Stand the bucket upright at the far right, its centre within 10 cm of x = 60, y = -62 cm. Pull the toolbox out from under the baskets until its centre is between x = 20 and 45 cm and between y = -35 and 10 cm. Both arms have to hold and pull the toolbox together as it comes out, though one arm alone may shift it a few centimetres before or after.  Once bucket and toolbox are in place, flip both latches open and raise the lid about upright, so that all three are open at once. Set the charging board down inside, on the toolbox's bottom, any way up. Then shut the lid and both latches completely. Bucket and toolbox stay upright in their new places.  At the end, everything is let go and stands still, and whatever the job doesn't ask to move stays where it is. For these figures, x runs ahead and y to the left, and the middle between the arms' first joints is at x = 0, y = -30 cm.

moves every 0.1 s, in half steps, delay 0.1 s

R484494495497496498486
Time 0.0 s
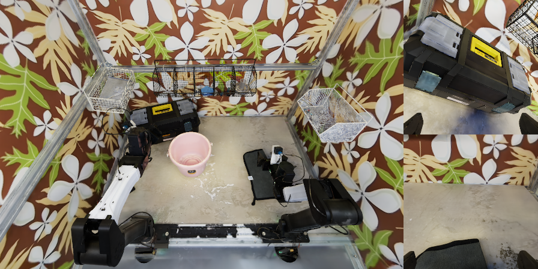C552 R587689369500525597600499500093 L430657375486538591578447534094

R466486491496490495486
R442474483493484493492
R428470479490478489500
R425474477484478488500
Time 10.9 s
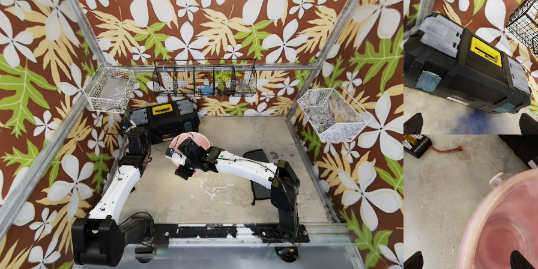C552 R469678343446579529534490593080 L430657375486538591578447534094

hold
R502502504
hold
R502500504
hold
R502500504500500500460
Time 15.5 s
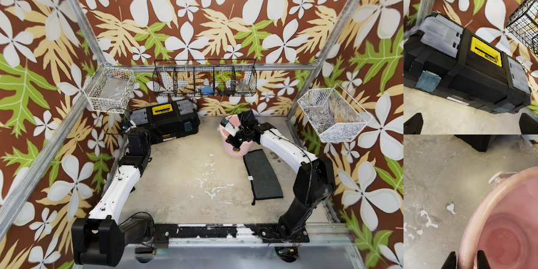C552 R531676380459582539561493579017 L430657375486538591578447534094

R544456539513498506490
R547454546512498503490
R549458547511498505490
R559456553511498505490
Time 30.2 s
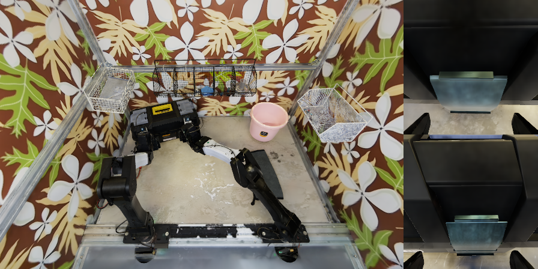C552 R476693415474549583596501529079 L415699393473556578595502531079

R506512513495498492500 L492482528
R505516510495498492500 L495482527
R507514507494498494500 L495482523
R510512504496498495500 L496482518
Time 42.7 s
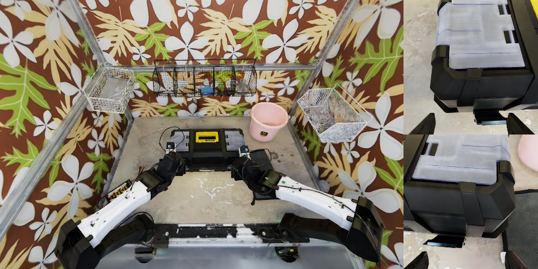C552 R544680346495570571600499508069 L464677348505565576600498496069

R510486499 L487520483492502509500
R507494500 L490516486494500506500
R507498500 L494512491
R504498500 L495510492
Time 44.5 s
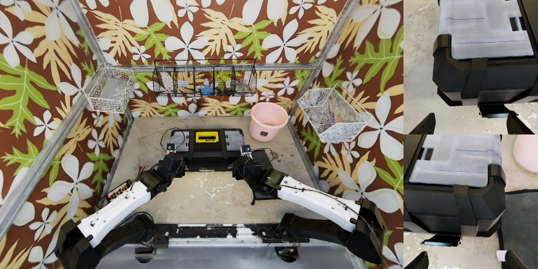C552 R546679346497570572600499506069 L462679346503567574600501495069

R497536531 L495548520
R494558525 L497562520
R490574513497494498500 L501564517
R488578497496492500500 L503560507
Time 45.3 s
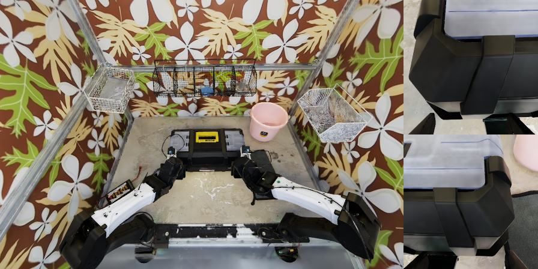C552 R546687351497566575600503502069 L462692348503566575600500496069

R504570437489494491500 L494552445493500503500
R506552438494496494500 L492548434492500505500
R509550428493496493500 L486554423489500507500
R527524425497482493500 L468526422493514507500
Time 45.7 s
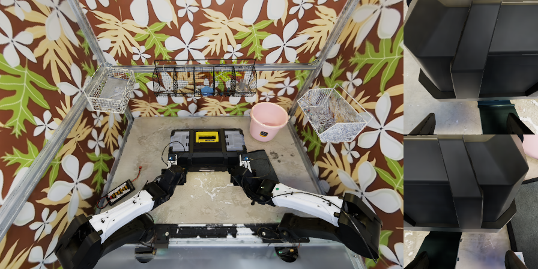C552 R545691345495565576600504503069 L463693344505561579600497496069

R546500425501468491500 L450500425497526508500
R575494447505458491500 L426494445502538508500
R577492477511452493500 L421494475507542507500
R552512492507460488500 L452514487503540511500
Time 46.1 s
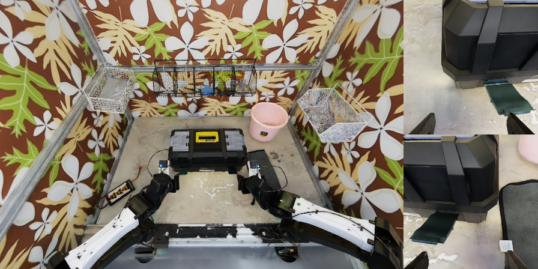C552 R553685337484558580599509513069 L454687336514554583599493488069

R532526501507452485500 L476526497501552510500
R518532509506440487500 L490520508507564504500
R520526513507448493500 L486510515511554497500
R498510529518438502500 L506498536523562493500
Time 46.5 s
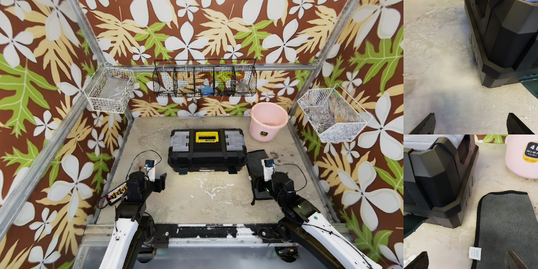C552 R569685340482554582598505519069 L440689338518555582598496482069

R467504543525422506500 L527488555534574491500
R466504536522436506500 L523484547533558492500
R456494541528438508500 L523476554536552494500
R442480544535438508500 L530456561544548497500
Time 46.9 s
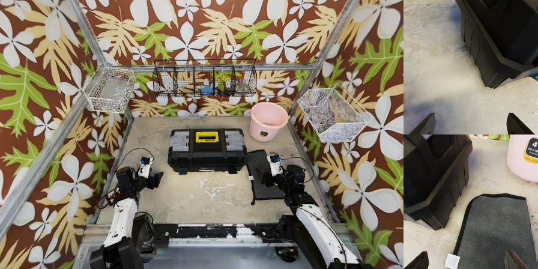C552 R573691347467554577593507535069 L438695345539552576591489461069

R457476554537446509500 L522460568542542497500
R469480542529460506500 L514466553534532498500
R470462538535464505500 L512460545535526500500
R474448538537468504500 L510458541532522498500
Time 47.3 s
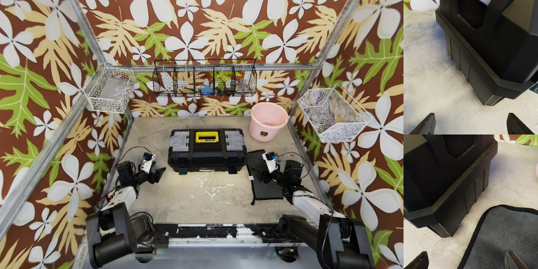C552 R569694353451549572585509552069 L441694353553542573583491445069

R479464534530472505500 L507472537524520499500
R481478523523474505500 L508478529520518498500
R481480516520476503500 L509480524518516497500
R483482513517480503500 L507482519515514498500
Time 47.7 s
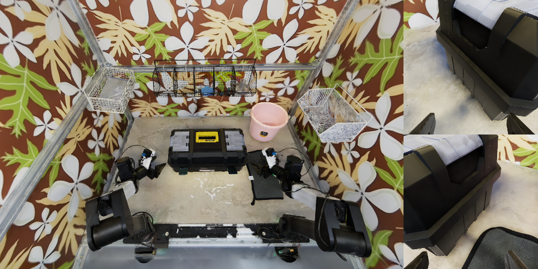C552 R568691359444541572580506559069 L441692359558536573579495439069

R483484513517480503500 L508486517514514497500
R484490511514480504500 L508486517514514497500
R485492509512482503500 L509488515511514497500
R486490503511484502500 L508488510510512499500
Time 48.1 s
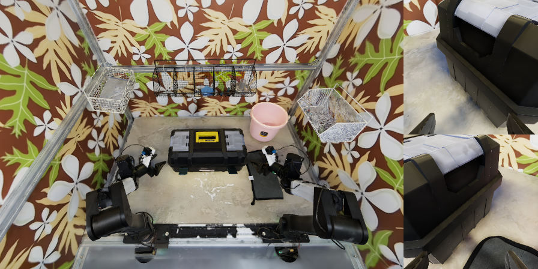C552 R567690362440537571578504563069 L441692362561533572577496436069

R485490498511486502500 L509486505508510498500
R487492494509488501500 L509490501508508498500
R485496493506488501500 L508492498507506497500
R486498492506488501500 L508494498504506498500
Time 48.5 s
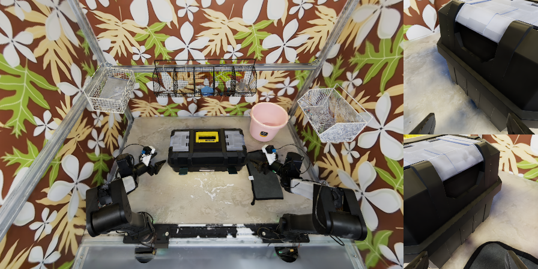C552 R567689363439535571577502564069 L441691363562531572576498435069

R486498492506490501500 L509496496502506497500
R486498492503490502500 L509498496502506497500
R486500492503490502500 L509496496502506497500
R487502490503490502500 L509498496502506497500
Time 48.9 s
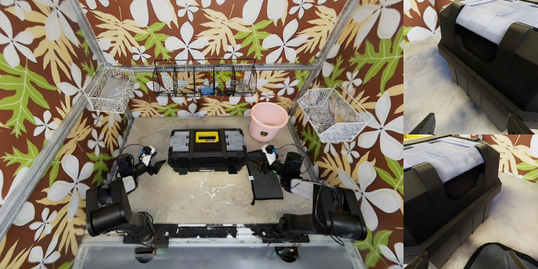C552 R567688363439535571576502564069 L441691363562531572576499435069

R487502490503490502500 L509498496502506497500
R487502490503490502500 L509498496502506497500
R487502490503490502500 L510498495502506497500
R487502490502490501500 L510498495502506497500
R489504491502490501500 L508498495500506496500
R489504491502492501500 L506500494
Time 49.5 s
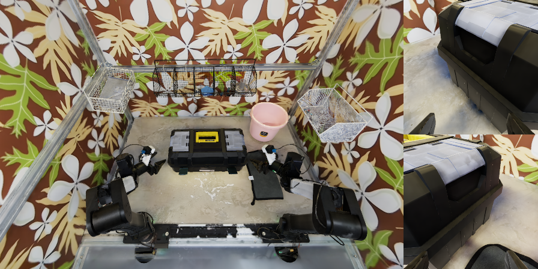C552 R567688363438534571576501565069 L441690363563530572575500434069

R491504492501492503500 L508500495
R491504492501492503500 L507500497
R491504492499494502500 L505500496
R493504493502494501500 L505500496
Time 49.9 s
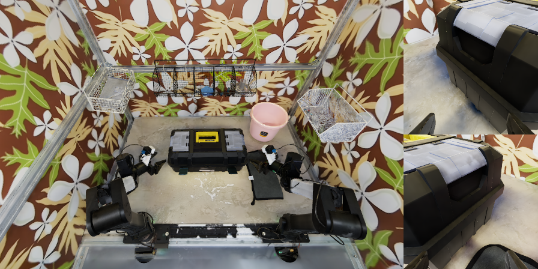C552 R567688363438534570575501566069 L441690363564530571575499434069

R493504493502494501500 L505500496
R493504493502494501500 L505500496
R493504493499494502500 L505500496
R491504492499494502500 L505500496
R493504493 L505500496
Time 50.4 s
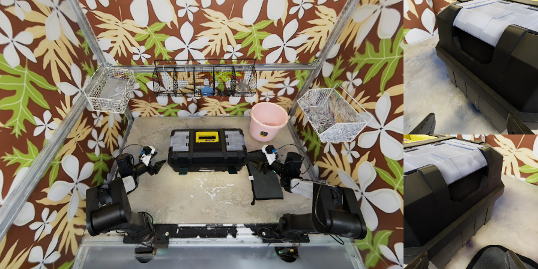C552 R567688363437534570575501566069 L441690363564530571575499433069

R493504493 L504500498
R493504493
R493504493
R493506493
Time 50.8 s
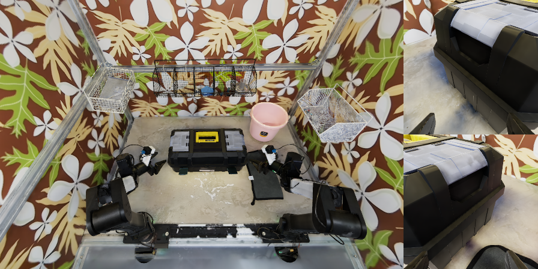C552 R566688363437534570575501566069 L442690363565529570574498432069

R493504493
R494504494
R494504494
R490504494500496500460 L504500500500498500460
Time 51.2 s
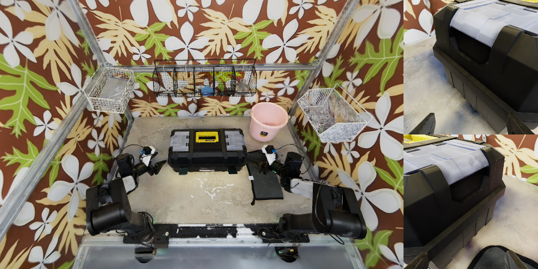C552 R566688362437533570574501567069 L442690363565529570574498432069

R484506495500496500460 L510500499500498500460
R474504496500496500460 L522500499500498500460
R465506495500498500469 L532502498499498502469
R460506496497500501479 L537504497499496502478
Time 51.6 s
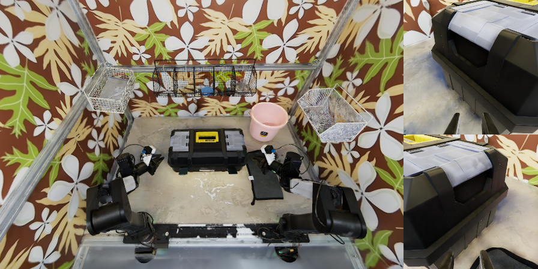C552 R564688362436533569573500568012 L444690363566529569573498431012

R462508497 L536502499501494503500
R466510498 L532498501502492504500
R468510499497506501500 L531494503502490504500
R457506483497492505500 L540490489502502497500
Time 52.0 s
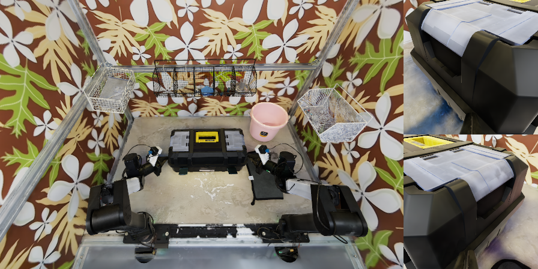C552 R557687362434533568572500570000 L450691363567530568572497431000

R446502469497480508500 L557488472501518491500
R433496452497466512500 L576486453500534486500
R417492437498454515500 L596484437498548480500
R418492438496454514500 L594484438498548480500
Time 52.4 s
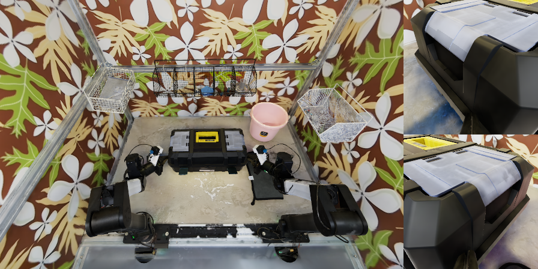C552 R556687362435532569573500569000 L451691363564530571575498434000

R418492438496454514500 L593484437498548480500
R420484439496454514500 L593474440499548483500
R421474442496454514500 L592466442499550483500
R420458446497454512500 L592450446499548483500
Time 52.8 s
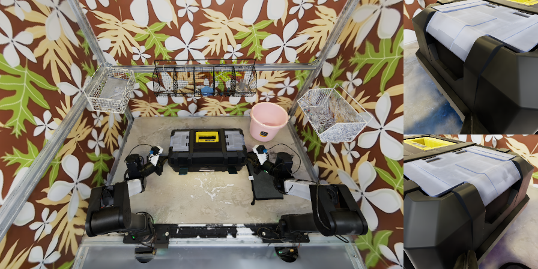C552 R556687362435532569573501569000 L451691363563530572576498434000

R422442452497454512500 L590432452499550483500
R421422461500456514500 L581420463501546484500
R421408468503456514500 L582406471504546486500
R422396482506456513500 L582392485508546486500
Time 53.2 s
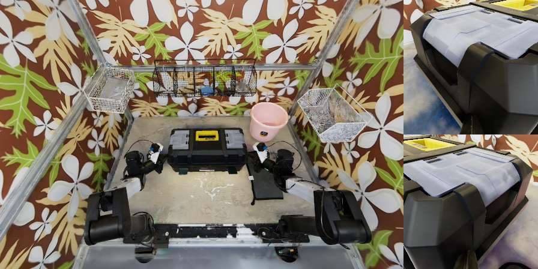C552 R555683363435535568573503568000 L452686364564532570575494434000

R422388494506456513500 L580384496508544486500
R421386505506458513500 L582382508510542487500
R421392510504458512500 L581388513507542488500
R420406519501460510500 L582402523502540489500
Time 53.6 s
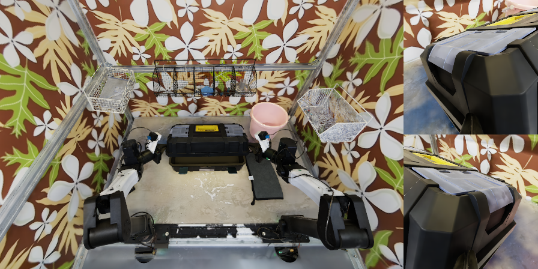C552 R555669371435533569573502568000 L452672371565529570574497433000

R420416526498460511500 L582410532499540490500
R418430529498460511500 L584426535499538490500
R417442528498460511500 L584438535499536490500
R417458512496460510500 L584454519499536490500
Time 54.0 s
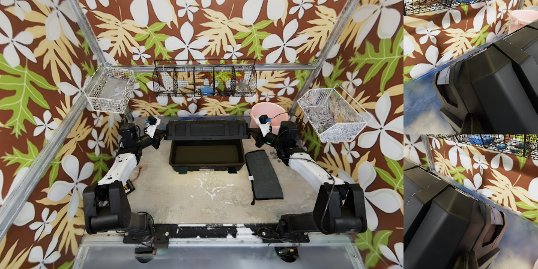C552 R555657383436532569573501568000 L452659384566528570573498432000

R413466515496460510500 L587460523498536492500
R409470521496458510500 L590464530498536492500
R409474514498458511500 L590468525500536493500
R405480517498458511500 L594476527501536491500
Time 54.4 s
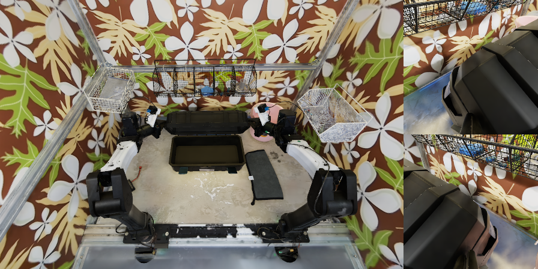C552 R555652395436533569574501568000 L452655395566528569573497432000

R401486519496458510500 L596480531498538492500
R401490507496458510500 L596484519498536492500
R398494505496458510500 L600490517498536492500
R396500501496458510500 L600494513498536492500
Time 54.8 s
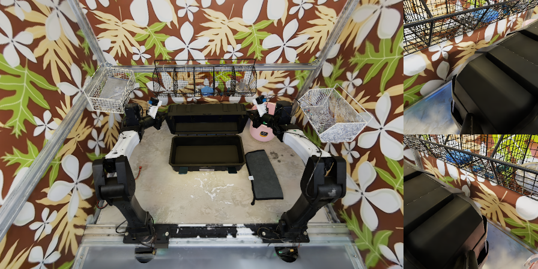C552 R555651406436532569574501568000 L452653406567528569572498431000

R394502500496456510500 L602496514498536492500
R393504495498456511500 L603498508498536492500
R417506489497468508500 L577500501499526494500
R443508493498478503500 L552502504498514499500
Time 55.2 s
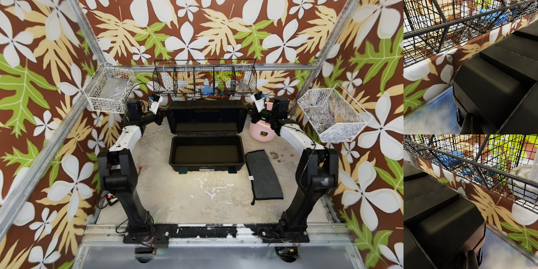C552 R555652414436532569574501568000 L452654414567528569572497431000

R441506485498478503500 L553500495498514499500
R470508491496486502500 L524502499499506502500
R497510498496494500500 L498504503499500502500
R515512502497500498500 L478506510500494504500
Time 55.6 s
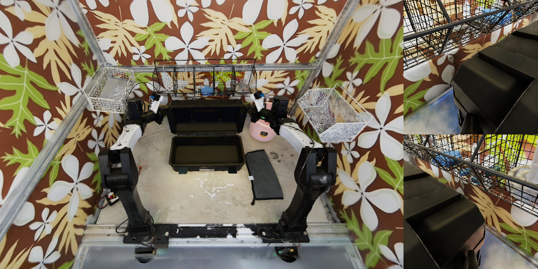C552 R555652415436532569574501568000 L452655415567528569572497431000

R518512504 L475506510500494504500
R519512488 L475506494500494504500
R519512477 L472506480500496504500
R512512465 L479504469
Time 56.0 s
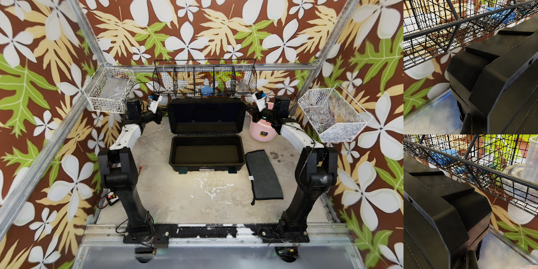C552 R558653415436533570574501567000 L449655416565529570574498432000

R508504460 L485498463
R504488463 L490482463
R500480465 L493474465508498503500
R499484467 L497476467508498503500
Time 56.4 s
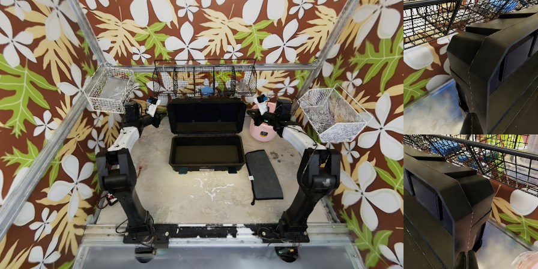C552 R559656412436535568574503568000 L447659412565532569574496433000

R498490468 L497478470506498501500
R499492471 L495478474508498503500
R500490474 L495476478508498503500
R500486481 L494476482508498503500
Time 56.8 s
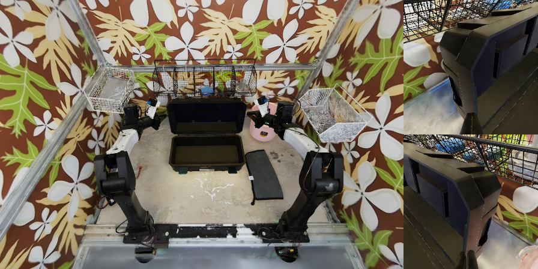C552 R559656408436535568573504568000 L448659408565532569574495433000

R501484487506498499500 L496476488508498503500
R499484490506498499500 L495478490508500503500
R499486490 L495478490508500503500
R499486490 L495478490508498503500
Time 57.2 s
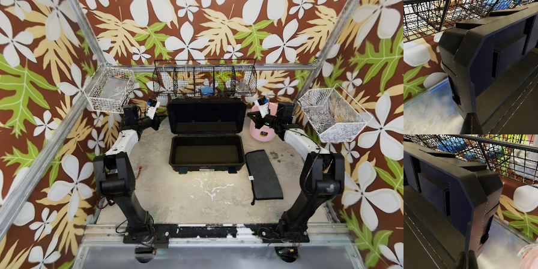C552 R559656407436535568573503568000 L448658408565532569574495432000

R499486490 L496480491508498503500
R499486490 L496480491508498503500
R501488491 L496478491508498503500
R500492493 L496478491508498503500
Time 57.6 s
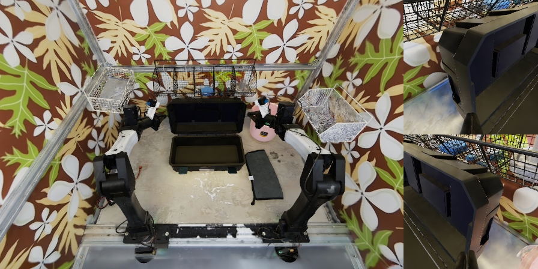C552 R559654407436535568573502568000 L447659408565531569574495432000

R500498496 L496478491508498503500
L496478491508498503500
L496478491508498503500
L496478491508498503500
L497478493507498504500
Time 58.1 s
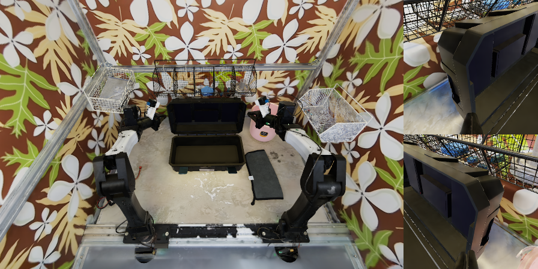C552 R559654406435534568573502568000 L447658407565531569574496432000

L497484498
L497496501
L496502502
L495504504
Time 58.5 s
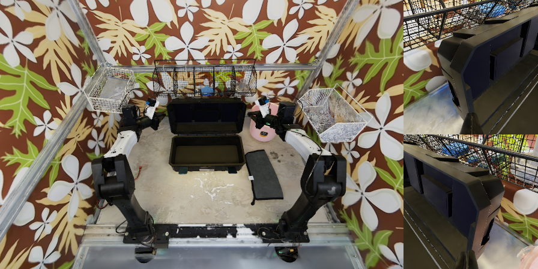C552 R559654406435534568573502569000 L448655406565530570573499432000

L496504502
L496504502
L496504502
L496504502
L496504502
L496504502
L496502502
L493504484495498504540
L492504464491500506540
L485508437485502512540
L481512417482502515540
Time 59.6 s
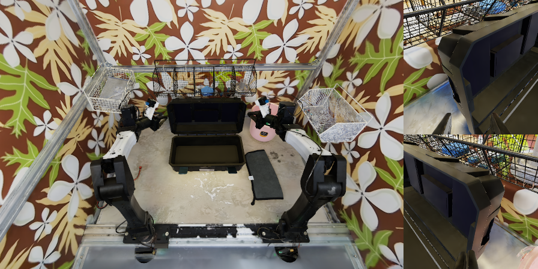C552 R559654406435534568573502569000 L446655404564532570574500433042

L480520407477504519540
L487528431480504513528
L481546436477504514512
L471564437474504515505
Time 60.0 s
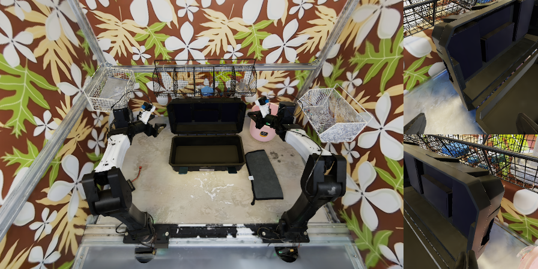C552 R559654406435534568573502569000 L443653393561540568573503432090

L458572427471504517500
L467556440477504514500
L471554437477506514500
L471556433477506514500
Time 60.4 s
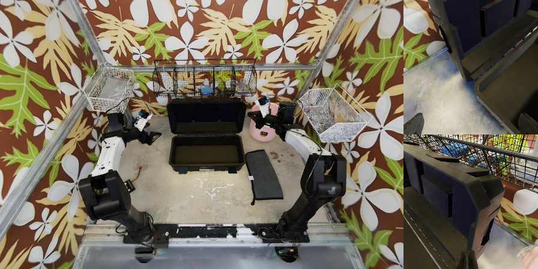C552 R559654406435534568573502569000 L436660385558551564573502432092

L463562427475506518500
L471552437478506512500
L472552438478508512500
L471556433477508514500
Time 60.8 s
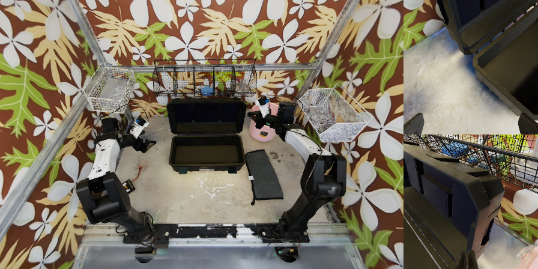C552 R559654406435534568573502569000 L430666377554560559572503431092

L462562425474506515500
L473550437477506511500
L474548435477506511500
L474550432478508512500
